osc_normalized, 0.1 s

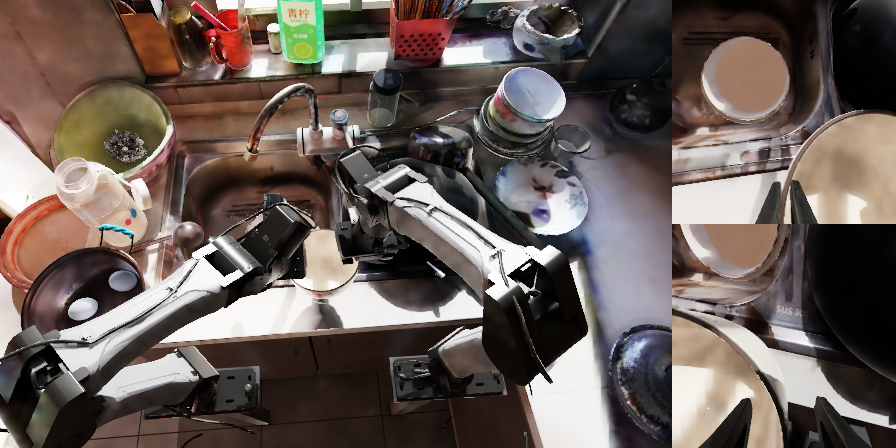R 213 -71 107, 3 19 -98, 15 -97 -19, 48. L 218 56 112, 46 -18 -87, -7 -98 17, 8. Camera -109 -16 859, 46 -3 -89, -6 -100 0

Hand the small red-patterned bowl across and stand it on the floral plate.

[0.002, -0.006, -0.002, 0.005, -0.001, 0.002, 0.88, -0.003, 0.000, 0.000, 0.000, 0.000, 0.000, 1.00]
